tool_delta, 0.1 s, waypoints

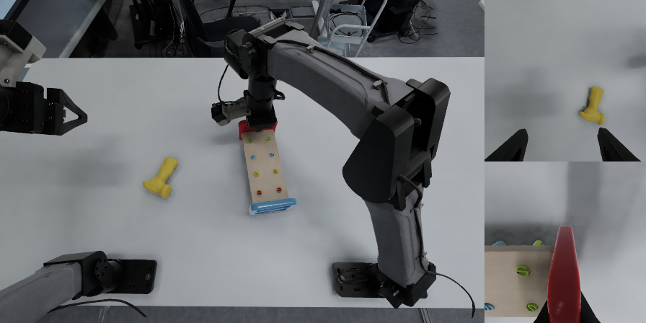R 38 475 312, 0 100 2, -13 -2 99, 16. L -324 297 218, 5 89 46, 100 -1 -9, 71. Camera 563, -1 92 40, 100 1 0

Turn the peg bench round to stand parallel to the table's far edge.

R508486492504499480484 L498521531502506499499
